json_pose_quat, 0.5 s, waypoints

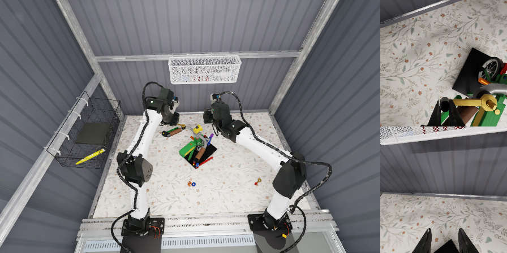R 479 -36 303, 90 21 -38, 17 -97 -14, 34. L 451 155 252, 43 -19 -88, -36 -93 3, 11. Camera -118 74 898, 64 -1 -77, -3 -100 -1
{"right": {"position": [0.479, -0.036, 0.303], "rotation": [0.108, -0.829, -0.032, -0.548], "gripper": 0.034}, "left": {"position": [0.451, 0.155, 0.252], "rotation": [0.056, 0.955, -0.172, 0.234], "gripper": 0.011}}

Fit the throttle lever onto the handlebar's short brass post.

{"right": {"position": [0.479, -0.035, 0.303], "rotation": [0.108, -0.829, -0.033, -0.548]}, "left": {"position": [0.451, 0.155, 0.263], "rotation": [0.060, 0.950, -0.167, 0.258], "gripper": 0.000}}
